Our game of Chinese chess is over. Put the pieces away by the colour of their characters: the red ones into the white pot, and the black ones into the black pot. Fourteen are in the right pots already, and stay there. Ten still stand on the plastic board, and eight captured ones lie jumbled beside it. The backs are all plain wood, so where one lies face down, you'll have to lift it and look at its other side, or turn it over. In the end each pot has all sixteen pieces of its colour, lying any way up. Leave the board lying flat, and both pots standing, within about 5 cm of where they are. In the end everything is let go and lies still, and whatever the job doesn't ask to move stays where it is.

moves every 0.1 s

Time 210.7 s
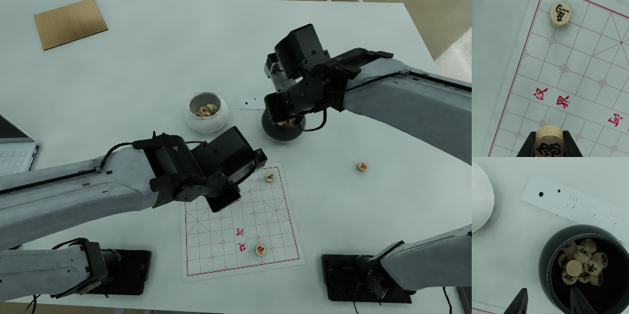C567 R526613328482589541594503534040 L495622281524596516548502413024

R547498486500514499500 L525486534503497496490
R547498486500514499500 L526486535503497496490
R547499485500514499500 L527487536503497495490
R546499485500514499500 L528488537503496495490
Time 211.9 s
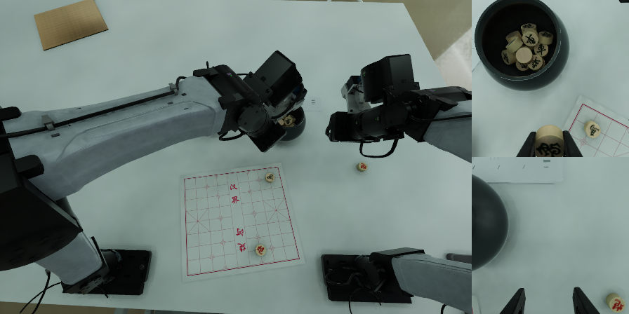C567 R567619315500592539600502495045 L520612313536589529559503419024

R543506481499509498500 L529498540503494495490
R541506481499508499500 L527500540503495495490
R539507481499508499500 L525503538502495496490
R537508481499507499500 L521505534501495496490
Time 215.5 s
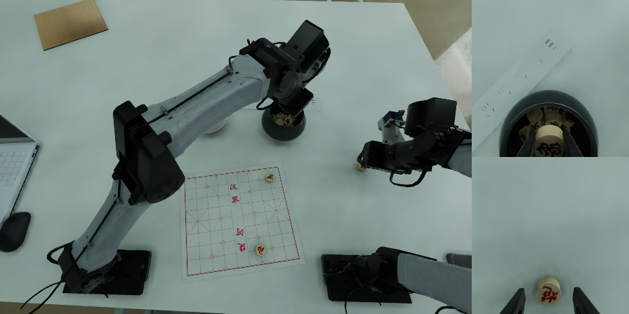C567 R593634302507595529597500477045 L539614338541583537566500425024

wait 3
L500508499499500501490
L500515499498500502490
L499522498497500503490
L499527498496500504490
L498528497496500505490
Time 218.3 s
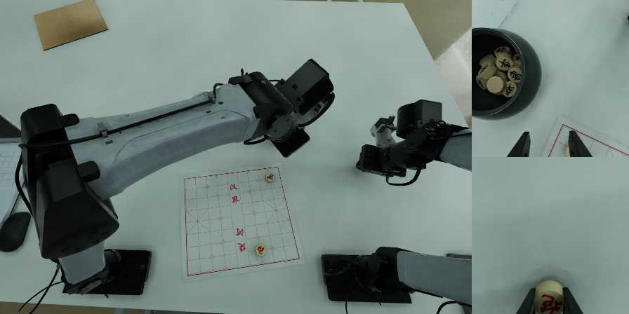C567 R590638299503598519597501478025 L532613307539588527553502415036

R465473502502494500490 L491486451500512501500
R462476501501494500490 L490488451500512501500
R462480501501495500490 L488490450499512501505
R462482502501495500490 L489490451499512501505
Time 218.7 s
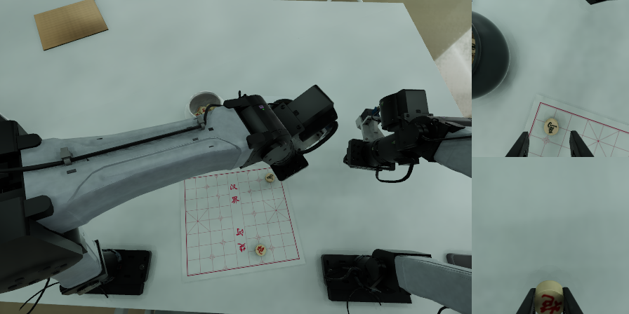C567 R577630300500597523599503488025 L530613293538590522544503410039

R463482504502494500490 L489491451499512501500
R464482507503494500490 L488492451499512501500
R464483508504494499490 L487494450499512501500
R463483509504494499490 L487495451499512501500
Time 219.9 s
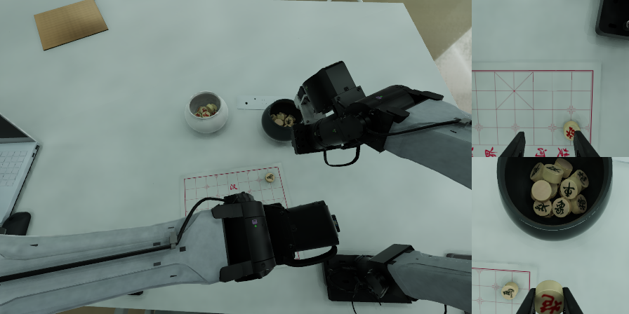C567 R537617308487594531598507519025 L521621252533594507513503401045

R460493520506491499490 L487510468498505500500
R459493521507490500490 L487511474498503499500
R459493523507490500490 L489510484498502499500
R458493523508490500490 L490510491499501500500
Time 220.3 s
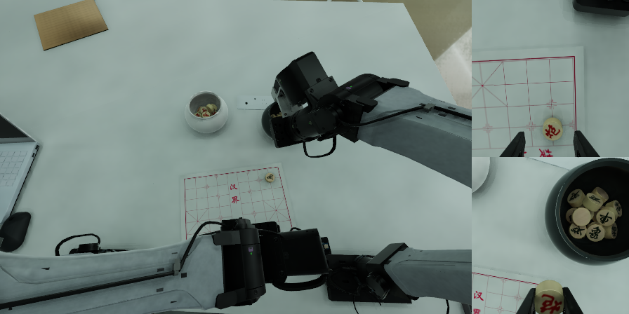C567 R525615313483593534595507529025 L519627245531595504509502400045

R457494524508489500490 L493508494499500500500
R456495524508488500490 L493509495499500502500
R457496525508488500490 L490512495499501503500
R456496526508488500490 L488514495499501504500
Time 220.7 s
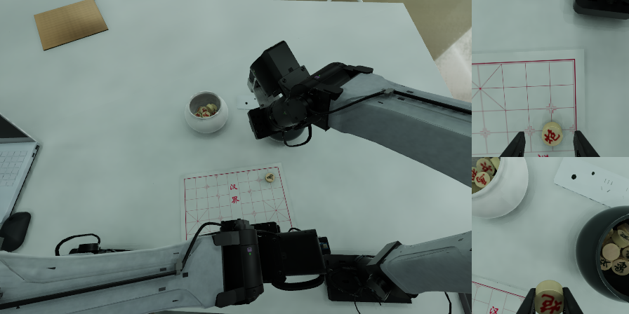C567 R512613319478590537592507539025 L519628245533594505510501400045

R456497526507488500490 L487516494499501505500
R455498526507488500490 L487515495499501506500
R455500525507488500490 L488513495499501505500
R456501524506488500490 L488512495499501505500
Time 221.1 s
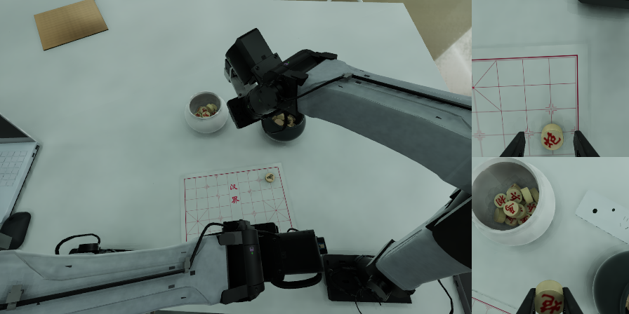C567 R500612327473588539587505549025 L519631245531595504510501400045

R455502525506488500490 L488510495499501504500
R456502525506488500490 L488509495499501504500
R459505523505488500490 L488508495499501504500
R461508520504489499490 L488507495499501504500
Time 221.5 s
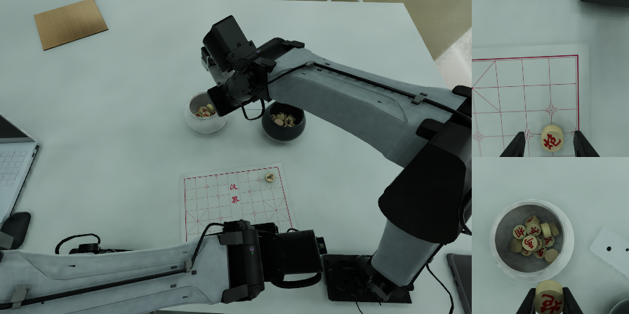C567 R487610336467585542582503557025 L519631245531595504510501400045

R465509518503490499490 L488507495499501504500
R468510515502491498490 L488507495499501504500
R474510512502492498490 L489506495499501504500
R477511510501493498490 L493503496
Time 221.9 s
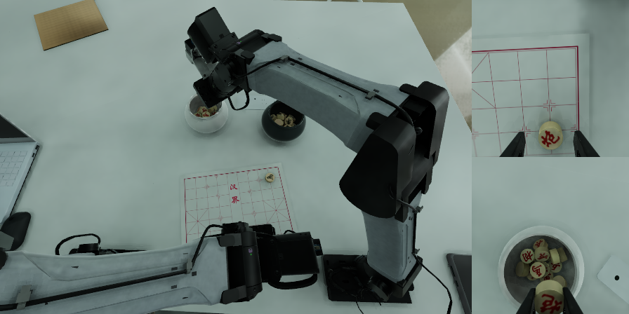C567 R479610342464583542578502562025 L517633244528596504509501400045

R484512504500494498490 L495501497
R485512504500495498490 L496500499
R486512503500495498490 L498500499
R486511503500496499490
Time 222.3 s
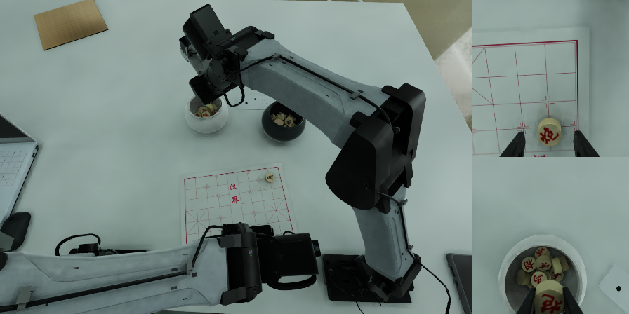C567 R476610344463583542576501564025 L516634244527596504509501400045

R487512502500496498490
R487513502500496498490
R487512502500496498490
R488512501500497498490
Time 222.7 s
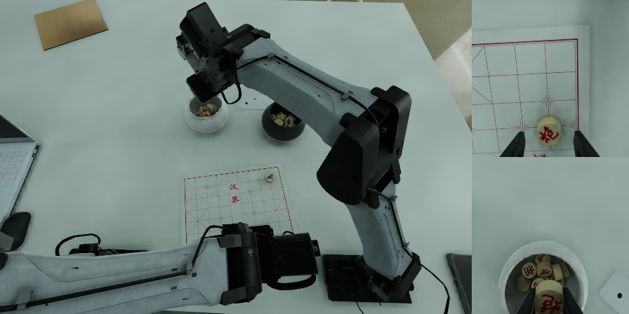C567 R475611346463583542576501565025 L516634244527596504509501400045

R488513501500497498490
R488512501500497499490
R488513502500497499490
R490513500
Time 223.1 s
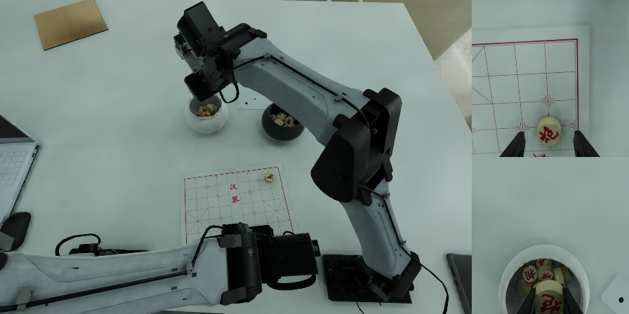C567 R473611347462583542575501566025 L516634244527596504509501400045

R491512500
R492512499
R492511499
R492511499
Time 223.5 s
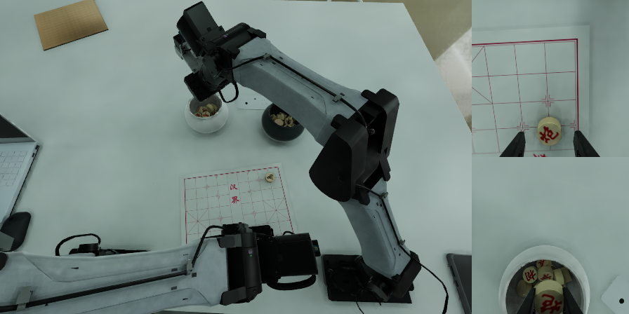C567 R473611347462583542575501566025 L516634244527596504509501400045

R492512499
R493511498
R495507499
R497501500
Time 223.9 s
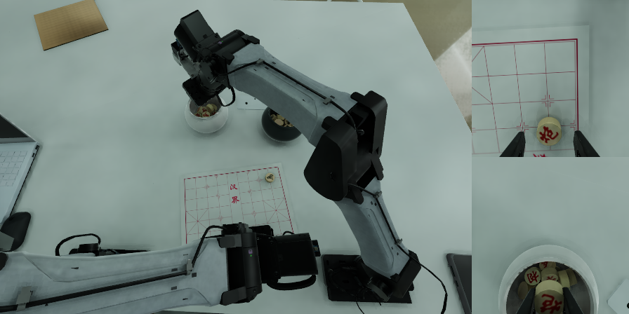C567 R471615346463584540574500568025 L516634244527596504509501400045

R499497502
R499497503
R500497502
R500497502
hold
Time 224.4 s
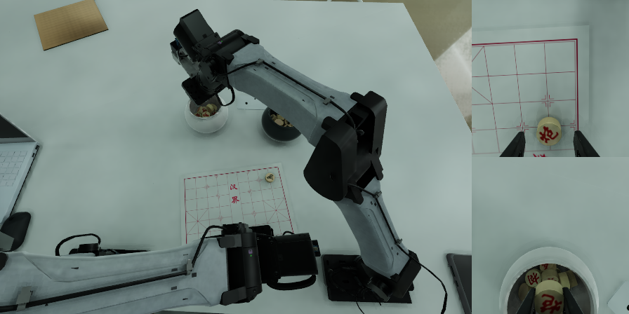C567 R471614346462583541574500568025 L516634244527596504509501400045

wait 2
R501507500499501499490
R501515500497501498490
R502522499496501497490
R502528499496501496490
R503530498495500495490
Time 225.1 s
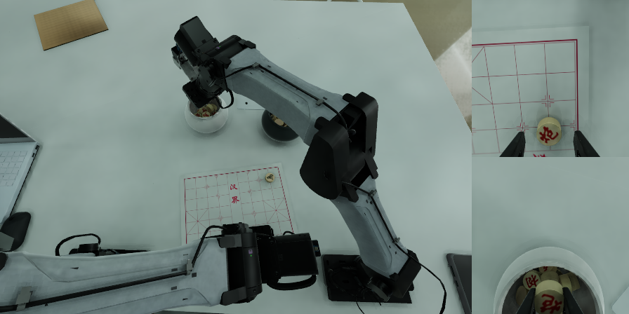C567 R471619346464585539574500568025 L516634244527596504509501400045

R504528498495500496490
R503523498496501496490
R503517497497501497490
R503511497498500498514
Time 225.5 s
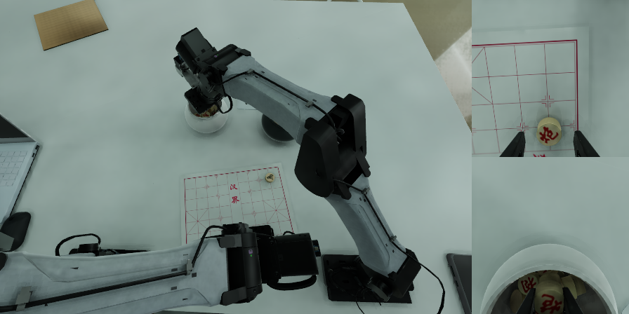C567 R471625346466587537573500568026 L516634244527596504509501400045

R503508498498501498512
R502494499500501500509
R502481500502501502500
R505463497503501503500
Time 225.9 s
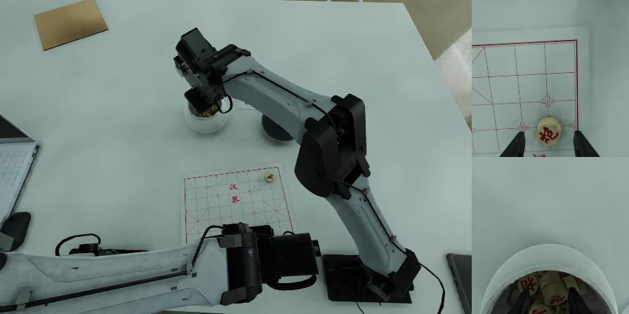C567 R471625346466587537573500568036 L516634244527596504509501400045

R507444494504501504500
R516442484503501503500
R525447476502501501500
R532464469500501499500
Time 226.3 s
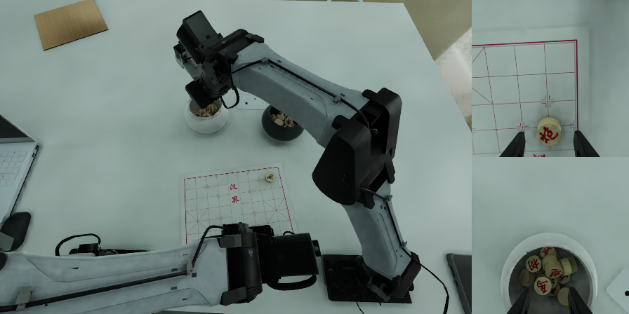C567 R475613341465586538573500568036 L516634244527596504509501400045

R532479469499501499500
R531491470499501499500
R530495472499501499500
R529494473500501499500
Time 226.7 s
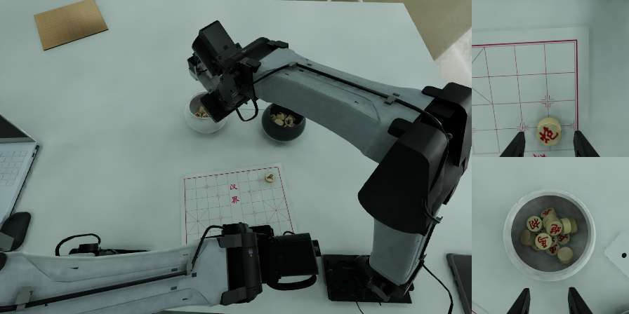C567 R485614330469589533573500568036 L516634244527596504509501400045

R527491474501501500500
R527492473501501500500
R528494473500501500500
R529497473500501499505
